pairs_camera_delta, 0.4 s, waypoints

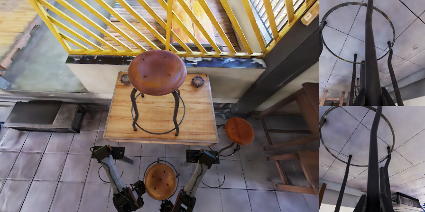R 39 790 1094, -22 14 96, -79 56 -26, 20. L -134 680 1155, 29 21 93, -51 -79 33, 21. Camera 942, -1 -46 -89

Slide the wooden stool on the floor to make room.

R: position x=+1 y=+25 z=-13 rotation rx=-4.5 ry=+0.1 rz=-1.7 grip=+40 | L: position x=+10 y=+24 z=-11 rotation rx=-3.3 ry=-0.3 rz=+1.3 grip=+39
